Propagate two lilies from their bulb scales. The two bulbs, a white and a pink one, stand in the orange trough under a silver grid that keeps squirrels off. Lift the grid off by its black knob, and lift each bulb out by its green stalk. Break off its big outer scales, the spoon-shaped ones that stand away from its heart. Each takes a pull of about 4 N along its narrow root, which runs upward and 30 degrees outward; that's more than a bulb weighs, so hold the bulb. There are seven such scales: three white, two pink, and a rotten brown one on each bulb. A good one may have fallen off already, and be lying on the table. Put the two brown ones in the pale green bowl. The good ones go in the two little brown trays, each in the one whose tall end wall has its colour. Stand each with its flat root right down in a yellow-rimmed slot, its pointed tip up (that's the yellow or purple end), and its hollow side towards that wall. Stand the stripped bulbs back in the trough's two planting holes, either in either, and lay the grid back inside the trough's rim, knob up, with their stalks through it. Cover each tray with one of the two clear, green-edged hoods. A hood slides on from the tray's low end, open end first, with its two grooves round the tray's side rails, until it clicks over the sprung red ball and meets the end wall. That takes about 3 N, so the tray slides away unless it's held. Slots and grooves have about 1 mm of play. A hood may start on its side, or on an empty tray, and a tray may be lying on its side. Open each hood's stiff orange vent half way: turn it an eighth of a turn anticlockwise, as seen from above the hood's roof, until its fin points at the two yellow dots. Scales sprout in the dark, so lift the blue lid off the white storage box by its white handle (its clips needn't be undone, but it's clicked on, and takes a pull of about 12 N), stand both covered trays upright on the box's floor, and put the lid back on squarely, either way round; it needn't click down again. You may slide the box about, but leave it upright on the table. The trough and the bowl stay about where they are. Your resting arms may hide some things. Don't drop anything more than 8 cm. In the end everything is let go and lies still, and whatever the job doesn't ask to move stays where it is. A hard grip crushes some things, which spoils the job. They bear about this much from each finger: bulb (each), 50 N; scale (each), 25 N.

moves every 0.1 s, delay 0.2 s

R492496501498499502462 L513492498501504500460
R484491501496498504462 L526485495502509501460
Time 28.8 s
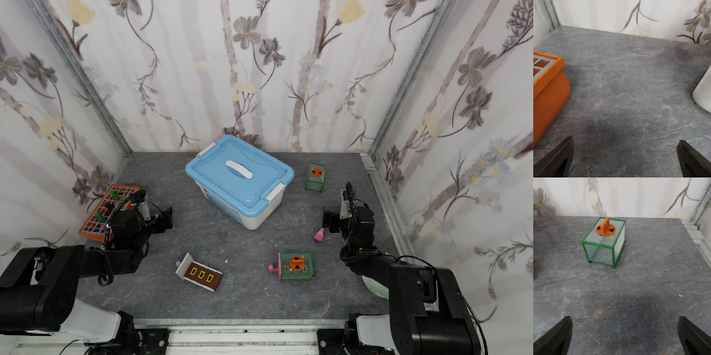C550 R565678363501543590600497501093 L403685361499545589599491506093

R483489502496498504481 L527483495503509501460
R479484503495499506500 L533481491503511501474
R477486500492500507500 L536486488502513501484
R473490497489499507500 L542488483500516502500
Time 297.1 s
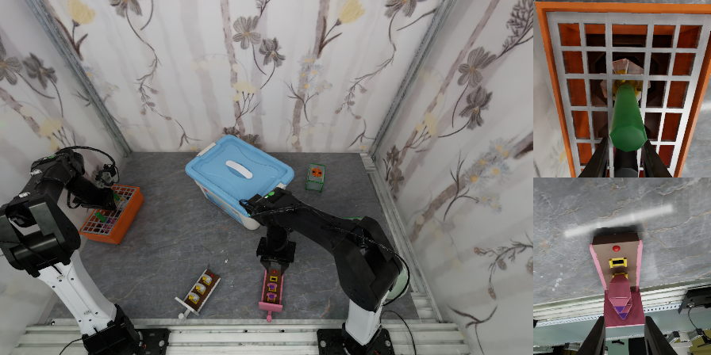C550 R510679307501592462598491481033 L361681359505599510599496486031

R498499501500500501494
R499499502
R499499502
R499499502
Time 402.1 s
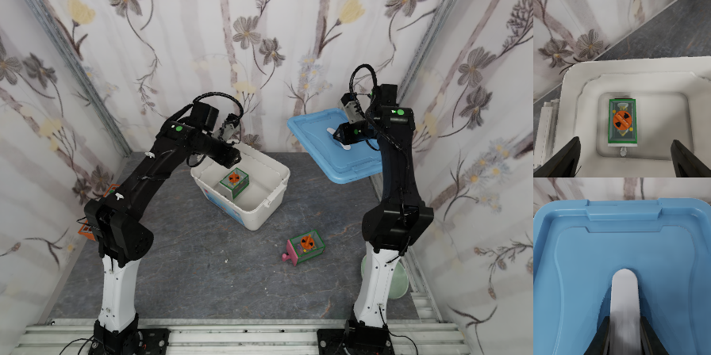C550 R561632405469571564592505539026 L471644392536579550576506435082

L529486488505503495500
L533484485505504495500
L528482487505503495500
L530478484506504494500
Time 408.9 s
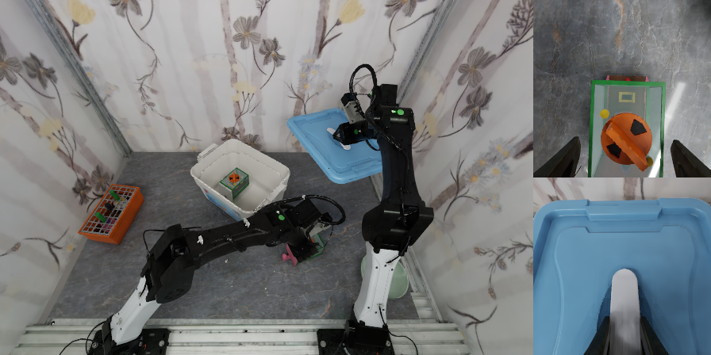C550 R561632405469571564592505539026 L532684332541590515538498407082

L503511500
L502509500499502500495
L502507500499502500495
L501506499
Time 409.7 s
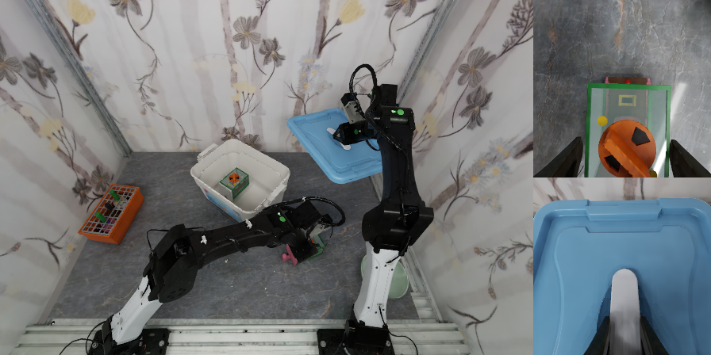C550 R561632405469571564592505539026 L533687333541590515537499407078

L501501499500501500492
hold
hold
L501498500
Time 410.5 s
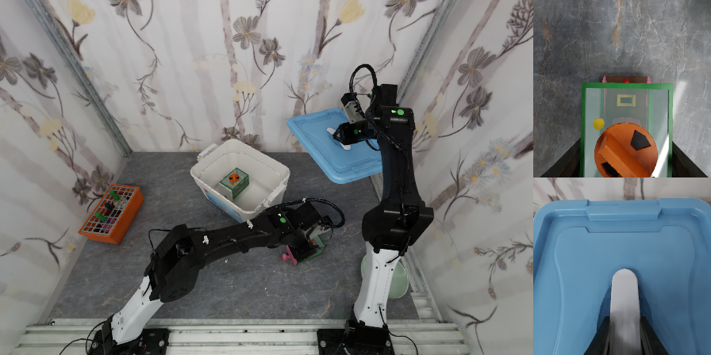C550 R561632405469571564592505539026 L533688333541590515536499407068

L500498501500499500485
L500498501500499500485
hold
hold
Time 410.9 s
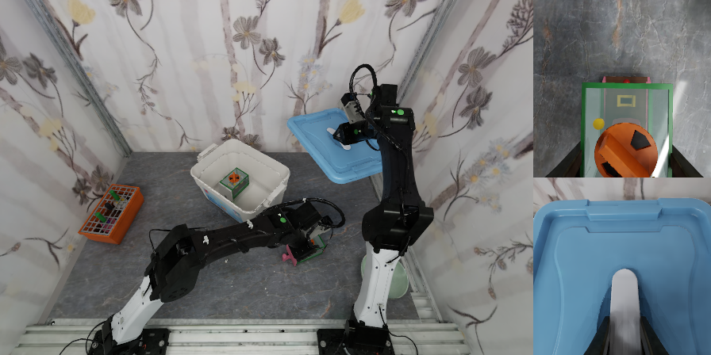C550 R561632405469571564592505539026 L533688333541590515536499407065

hold
hold
L500474501501500497490
L501449501503500495490
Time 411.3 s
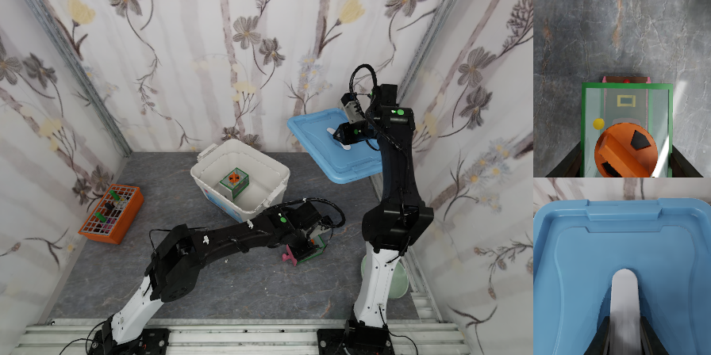C550 R561632405469571564592505539026 L533688333541590514536499407065

L497435503502499494490
L496424506502499493490
L486419511501497491490
L475416515499495491490
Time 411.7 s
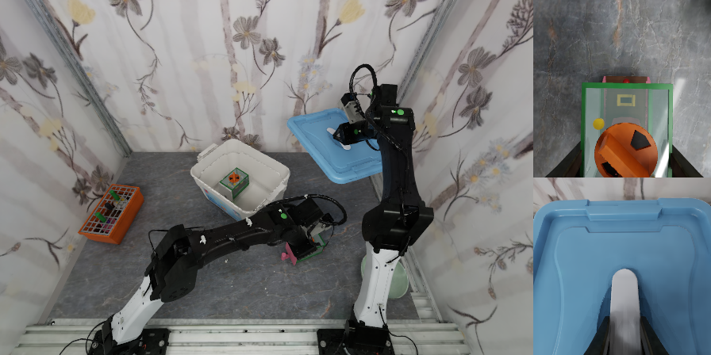C550 R561632405469571564592505539026 L532683332539591513537498407065

L476433512499495492490
L472430510499495491490
L470425507498495489490
L465417504498495488490
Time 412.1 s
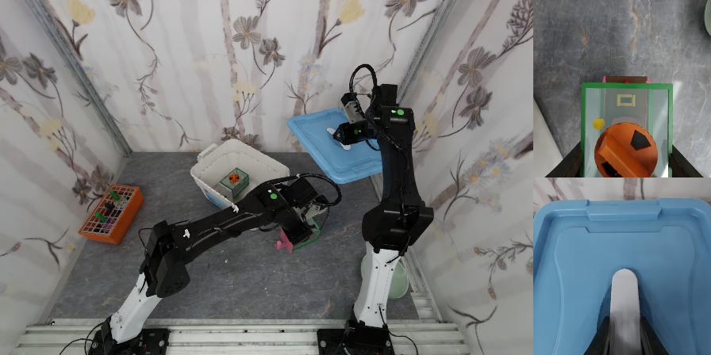C550 R561632405469571564592505539026 L526669338539591514542495410065

L476425500500497487490
L472422502502496487490
L469422501503494488490
L463419503504492489490
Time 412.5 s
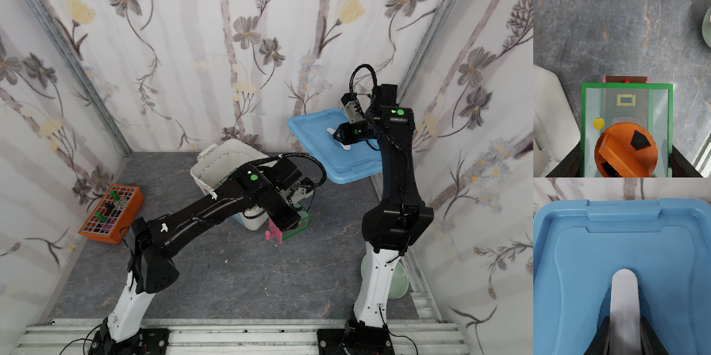C550 R561632405469571564592505539026 L515655342542590513549490414065

L472431499504494490490
L474439509508492491490
L476449517510491493490
L478457521511490494490
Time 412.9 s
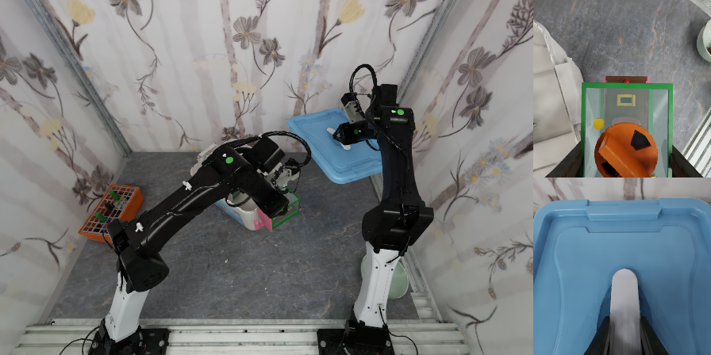C550 R561632405469571564592505539026 L507643344544588517555488418065

L479465530512489494490
L480474539512489494490
L482477544513489493490
L490477535513493493490
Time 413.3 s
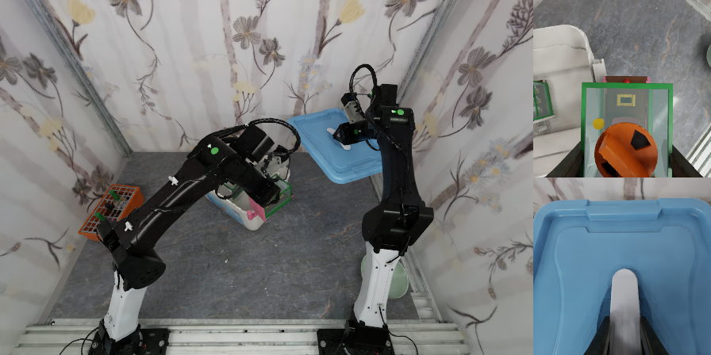C550 R561632405469571564592505539026 L501638350542587524563491423065

L493482536513494493490
L493487538513494493490
L492490542513494493490
L494485536512495493490
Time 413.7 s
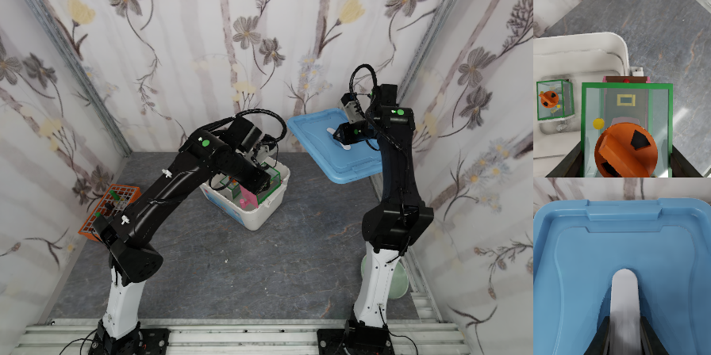C550 R561632405469571564592505539026 L494639360539586533570495429065

L494481535513495493490
L497482533513496494490
L497486531512497495490
L498490528511498495490
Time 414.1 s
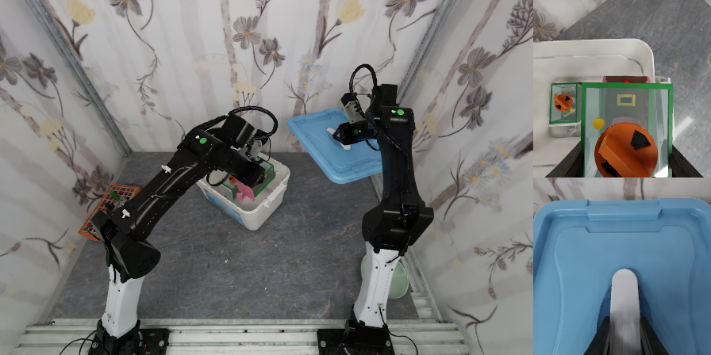C550 R561632405469571564592505539026 L490640369538584539575497434065

L498490526510498496490
L498489523510498496490
L500485521511499496490
L501484519511499496490
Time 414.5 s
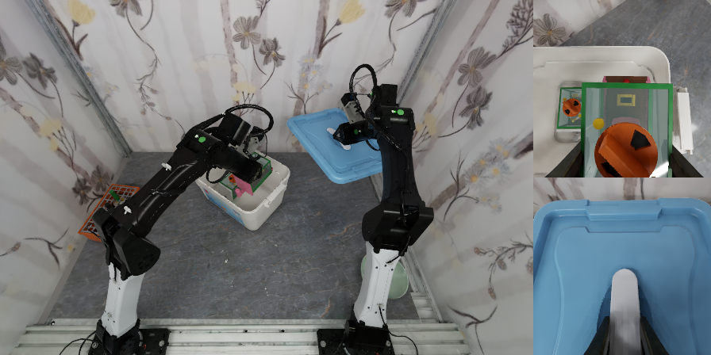C550 R561632405469571564592505539026 L488642374537583542577498436065

L500484519510499496490
L499485519510499496490
L499486519510499496490
L501486516509500497490
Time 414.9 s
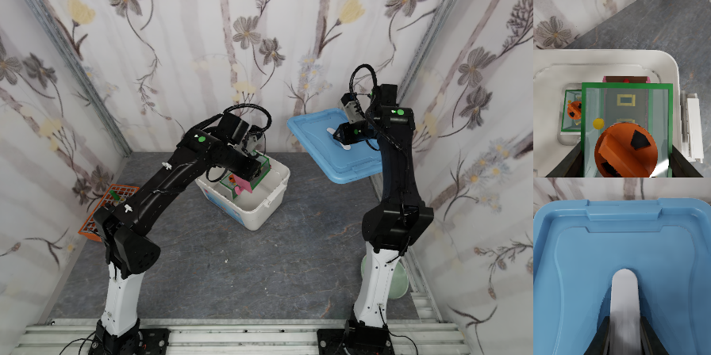C550 R561632405469571564592505539026 L486643376536582544578499438065

L502485513509501497490
L504483512509501496490
L504481511509501496490
L504481511509501496490
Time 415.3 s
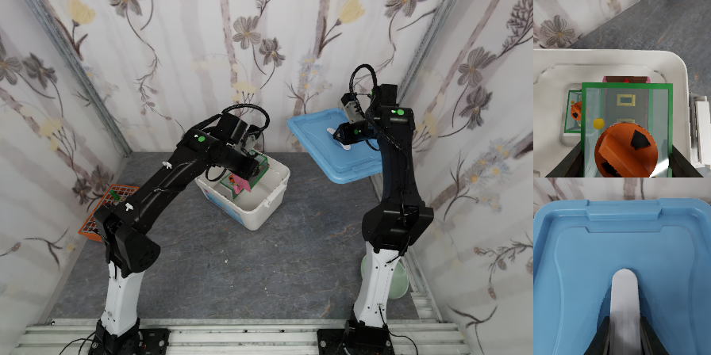C550 R561632405469571564592505539026 L486644378536582545579499439065

L504481511509501496490
L503482510508501496490
L502484508507500497490
L502487505505500497490
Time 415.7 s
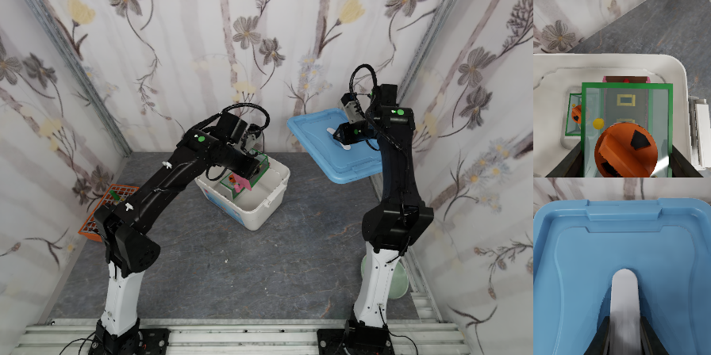C550 R561632405469571564592505539026 L486643379537581546578500438065

L501489501504500498490
L500492499
L499492497
L499489497
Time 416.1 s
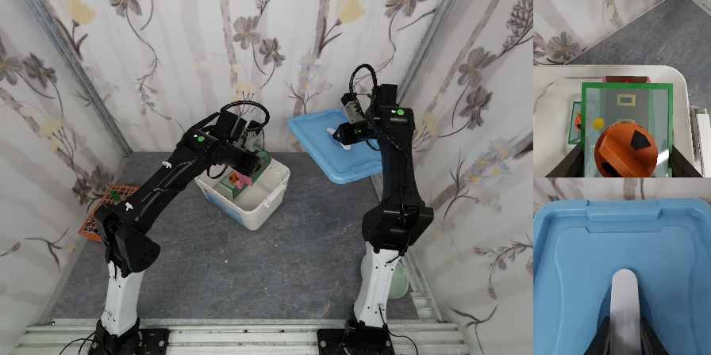C550 R561632405469571564592505539026 L487642382538578549578501438065

L499488497
L499489497
L500494498
hold
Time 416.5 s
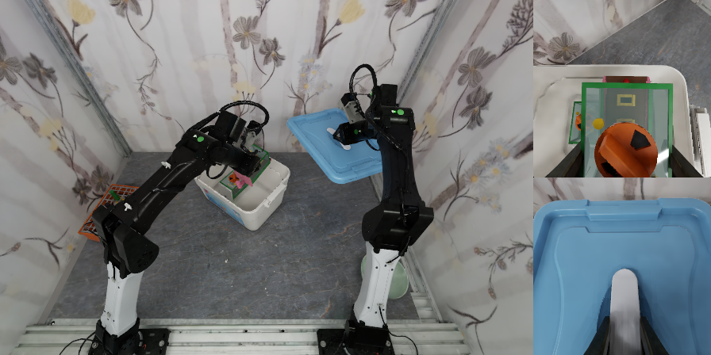C550 R561632405469571564592505539026 L487641381538577550578501438065

L501504501
L500504501
L501504501
L501504501
L501504501
L500504501
L501504501
L501504501
L501504501
L501519501495500503490
L502534502491500506490
L502536501491500506490
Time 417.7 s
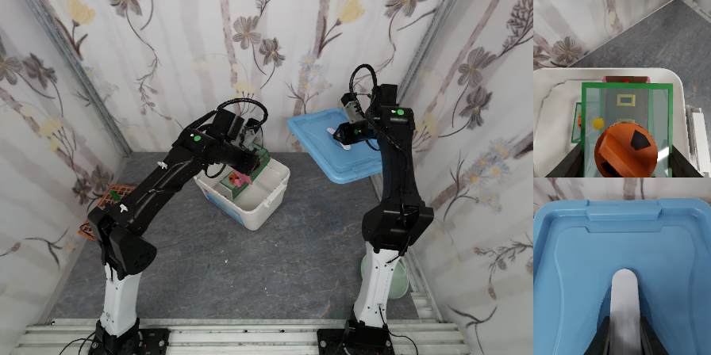C550 R561632405469571564592505539026 L486639381539576551578502438065

L500548499489500508490
L498554497487500509490
L498545497489500507490
L498552497489500507490
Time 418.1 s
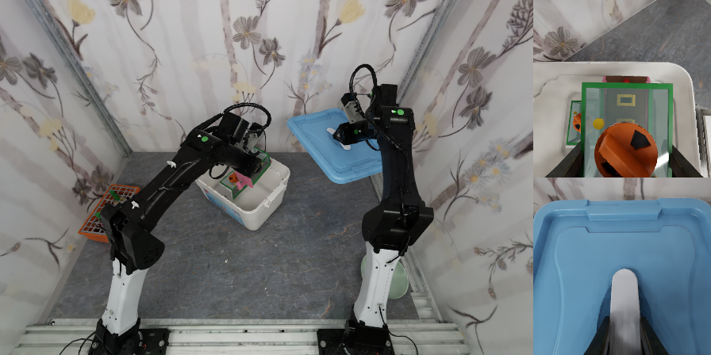C550 R561632405469571564592505539026 L487646382536580547578501438065

L497554496490500507490
L498545496492500506490
L499549498493500505490
L500552500494500504490
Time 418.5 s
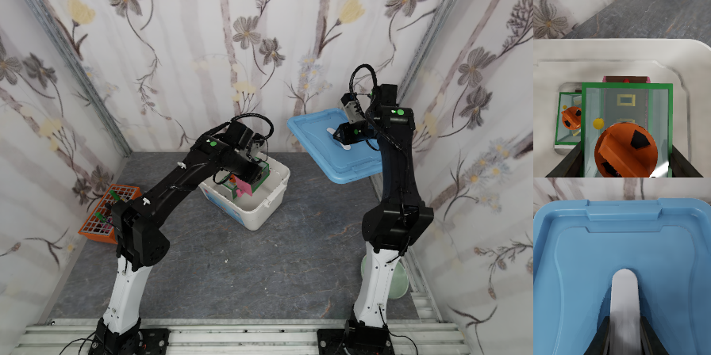C550 R561632405469571564592505539026 L487657382532586541578500438065

L500546499495500503490
L500546499495500503490
L501543500496500502490
L501542500497500502490
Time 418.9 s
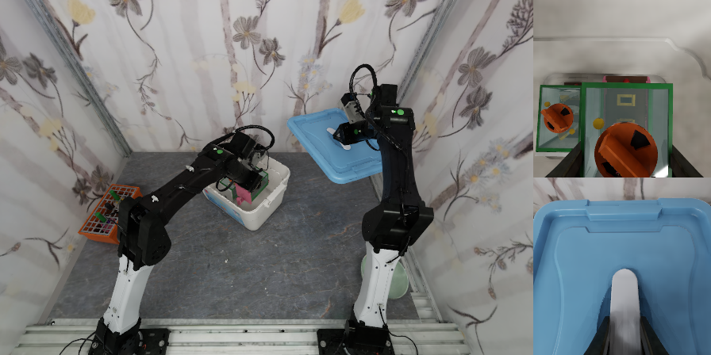C550 R561632405469571564592505539026 L486668381529588537578500438065

L500537498496500502490
L499535497496500502490
L499532497497500502490
L499531497497500502490
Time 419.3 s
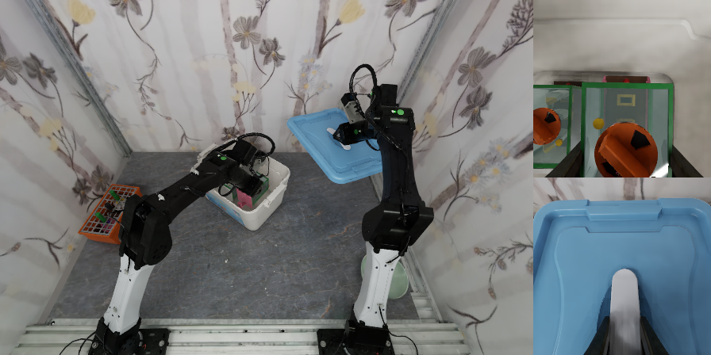C550 R561632405469571564592505539026 L487676382529589536578500438065

L498530496497500502490
L498528496497500502490
L498527495496500502490
L498527495496500502490
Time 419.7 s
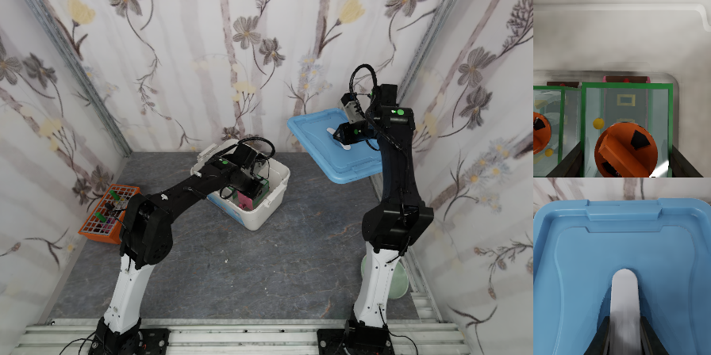C550 R561632405469571564592505539026 L487679382529588537578500438065

L497527495496500502490
L497527494496500503490
L496525493495500503490
L497523493495500503490
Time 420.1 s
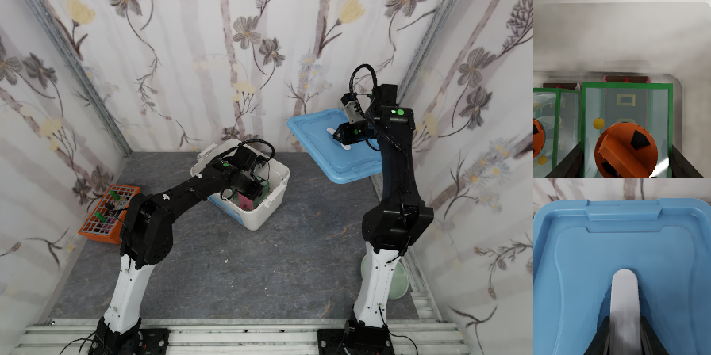C550 R561632405469571564592505539026 L487682383529588537578500438065

L497521493495500503490
L496521493495500503490
L496520493496500503490
L496520493496500503490
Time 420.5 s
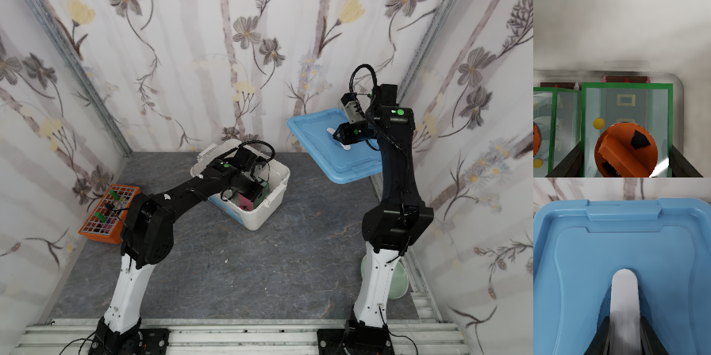C550 R561632405469571564592505539026 L487683383529588537578500438065

L497518493496500502490
L498513495497500502490
L499506497
L499503497
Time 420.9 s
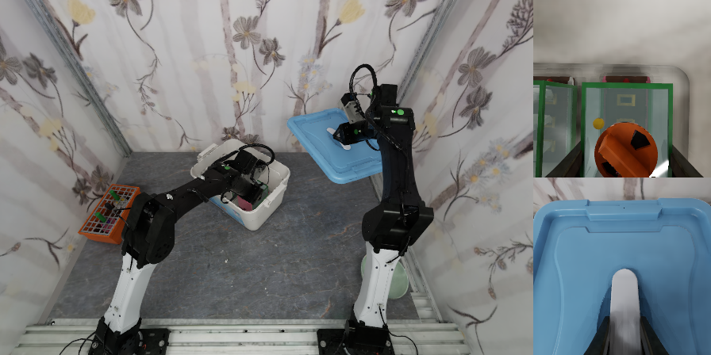C550 R561632405469571564592505539026 L486686382528589535579500438065

L499503497
L499503497
L499503497
L499503497
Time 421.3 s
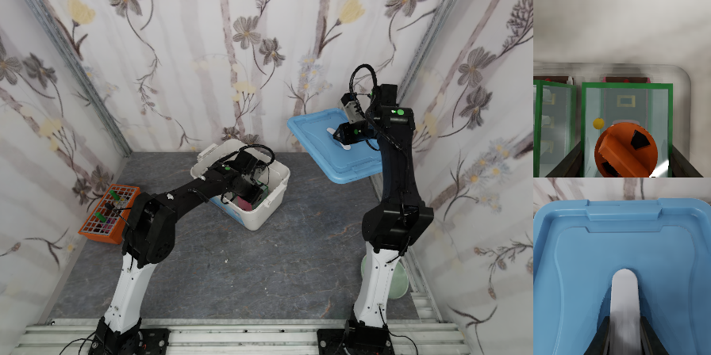C550 R561632405469571564592505539026 L486687382528589535579500438065

L499503497
L499502498
L499502498
L499502498
L499502498
L499502498499500500518
L499502498499500500518
L499502498499500500514
hold
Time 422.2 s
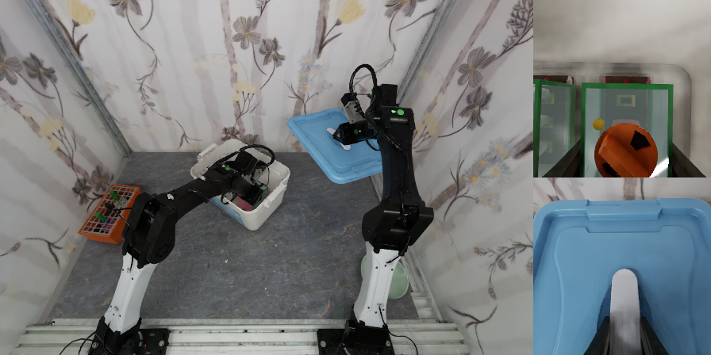C550 R561632405469571564592505539026 L486687381527590535579500438075

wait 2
L501478501502500498500
L501458502505500497500
L501444501505500497500
L501431501505500497500
L500424500505500496500
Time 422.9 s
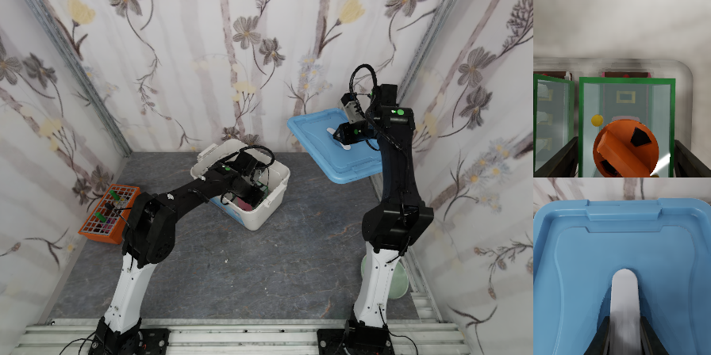C550 R561632405469571564592505539026 L486687381527590534579500438082

L498426497504500497500
L495432493504500497500
L493437491504500497500
L493443490505500497500
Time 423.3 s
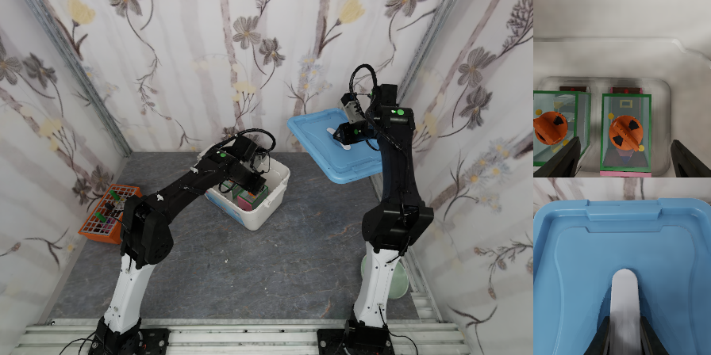C550 R561632405469571564592505539026 L488669383530587539579500438082

L494443492506500496500
L495454494506500496500
L496465496505500497500
L496475496503500498500
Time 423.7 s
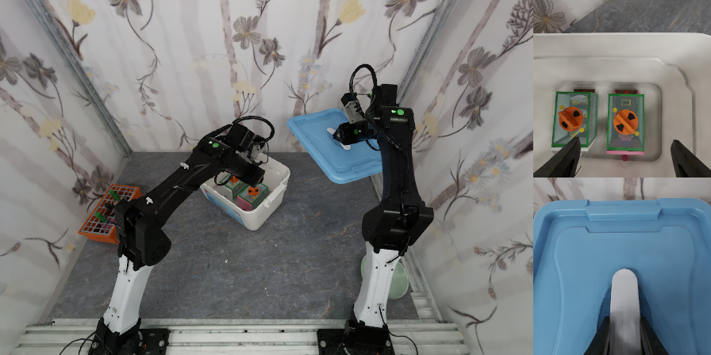C550 R561632405469571564592505539026 L487657382532585541579501438082

L497480497
L498480498503500498500
L498481499503500498500
L498483499503500498500
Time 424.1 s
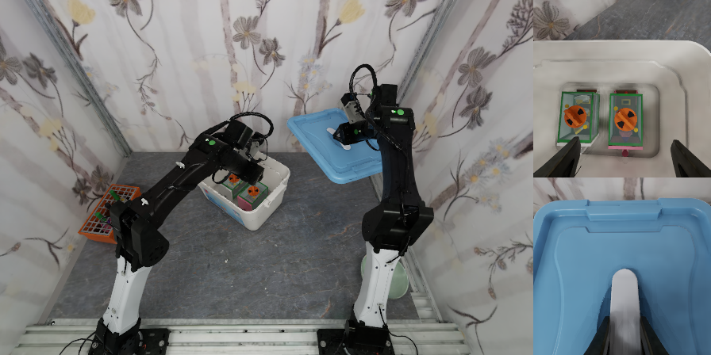C550 R561632405469571564592505539026 L487654382532585542579501438082

L499484499503500498500
L499487500
L499493500
hold
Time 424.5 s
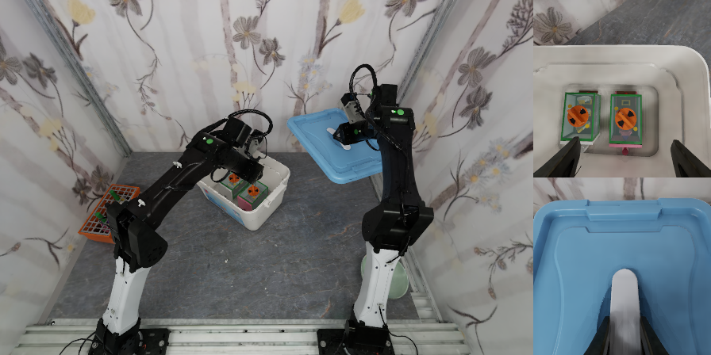C550 R561632405469571564592505539026 L486650381533584544579501438082

L500504501
L500506501
L500506501
L501505501
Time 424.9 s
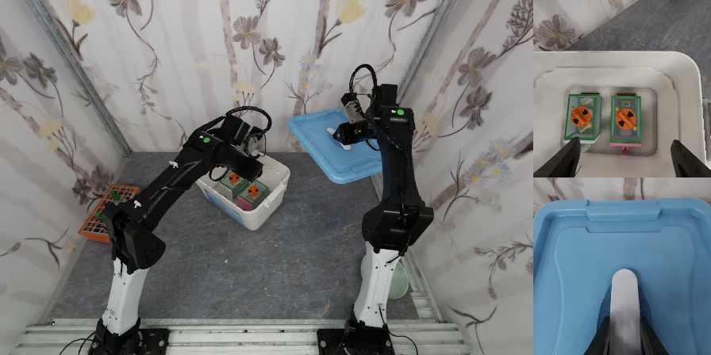C550 R561632405469571564592505539026 L486648381534583545579501438082

L501505501
L501504501
L501504501
L500503501
L500502501
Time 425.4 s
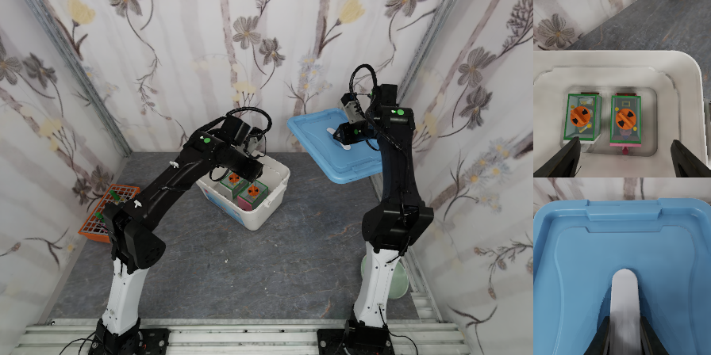C550 R561632405469571564592505539026 L486648381534583545579501438082

hold
R489491494503498500490 L489498496498498501500
R479482489505496499490 L477496492497496502500
R475474486506495499490 L472493489497495502500
R464470486509493499490 L462485485497493501500
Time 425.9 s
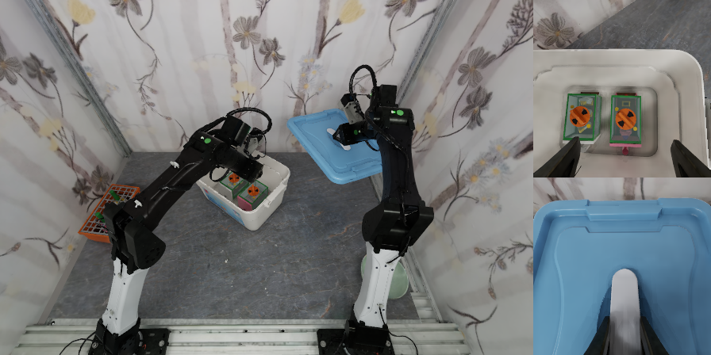C550 R560634405469572563592506539026 L486650381533583544579501438082

R458474486509492499490 L458480482498493501500
R456486486506492499490 L456481478497492501500
R456492488505492499490 L456486475496492502500
R458498488504493499490 L457492474495492502500
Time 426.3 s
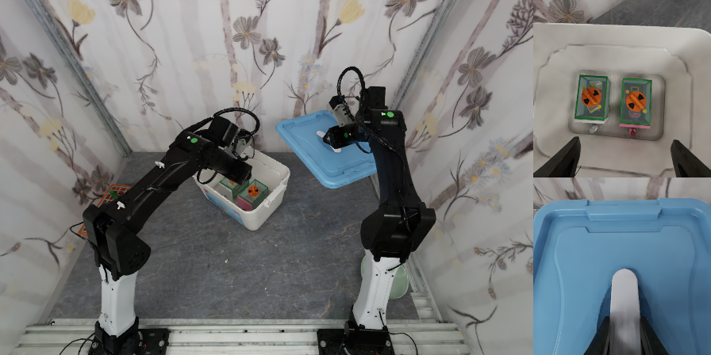C550 R550632401464571561589505546026 L475647377530585543582500443082

R460499486504494499490 L457496472494492503500
R472492489505496499490 L468498479495494502500
R471487491507496499490 L469498478496494502500
R469485492507496500490 L468500475496494502500
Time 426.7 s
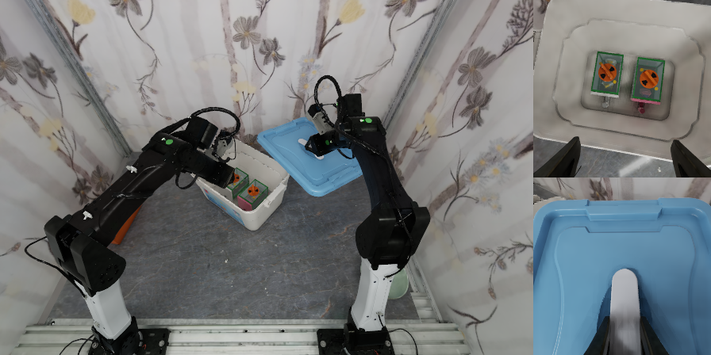C550 R534638396459573555583505556026 L462644368525587542586499450082

R463490489506495500490 L463501470495493503500
R469490490505495500490 L470497478497494502500
R468493493504495500490 L473497478497494502500
R468494497504496500490 L473502476496494502500
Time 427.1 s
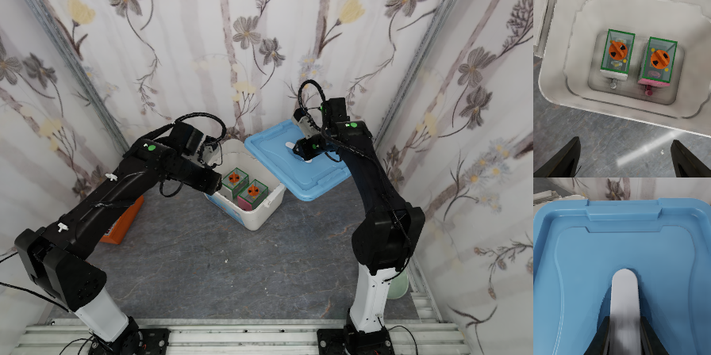C550 R524639394456572554579503561026 L454644362523589541588499453082

R462498499504496500490 L469507472494493503500
R467499500503496500490 L473505476495494503500
R464502503502496500490 L477502480496494503500
R463505507501496500490 L481503481496495502500
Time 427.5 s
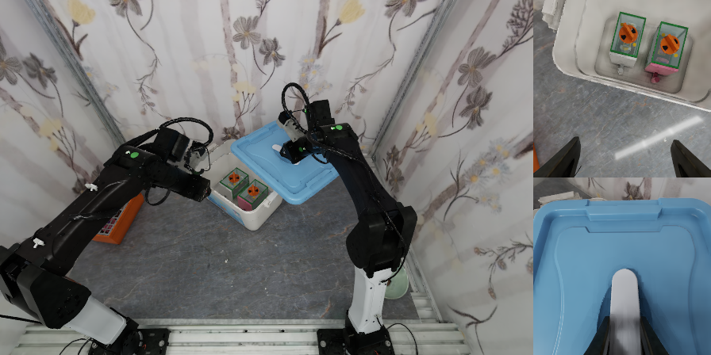C550 R514638391453571552575501566026 L446644355520590540591498458082

R459506509502496500490 L480506480496495502500
R467505505501497500490 L483505484496496502500
R465504502501497500490 L485503485497496502500
R464501503502497500490 L487503487497497502500
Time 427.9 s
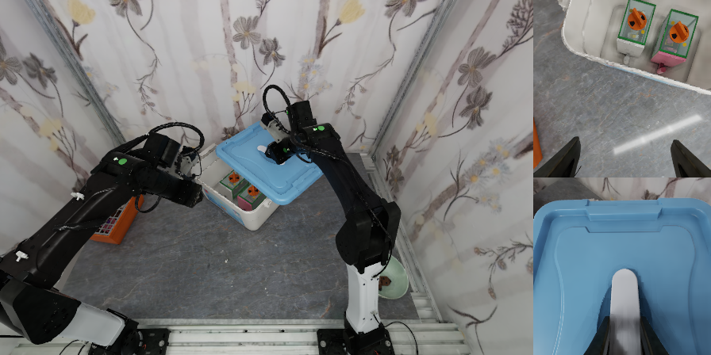C550 R501640392449570550570500571026 L442645350518590539592498461082

R459501502502496500490 L486505485496496502500
R467504500501497500490 L488503488497497502500
R470509497500497499490 L491502491497497502500
R476510497499498499490 L493502493497498502500
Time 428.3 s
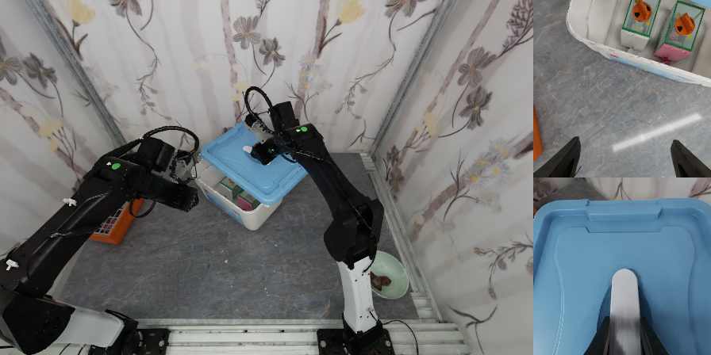C550 R489641392446569548566499575026 L439645348517591538593498463082

R477507499 L493503494497498502500
R477506499500499500490 L494503494497498502500
R482505498 L494503494497498502500
R488507500 L495502495498499502500
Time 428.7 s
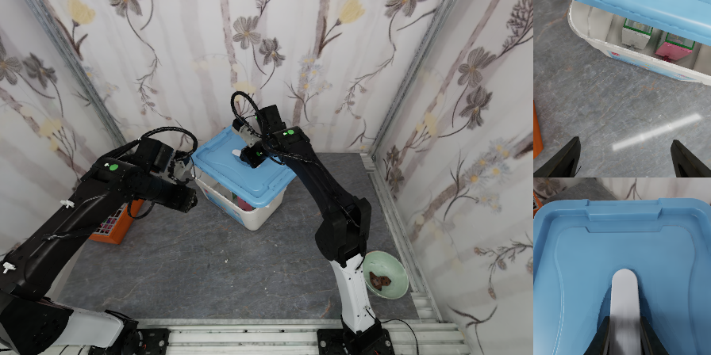C550 R481643390445569546563499578026 L438645347517591538593498464082

R494509502 L496501496
R496511504501501500490 L497500498
R496514503
R496512502
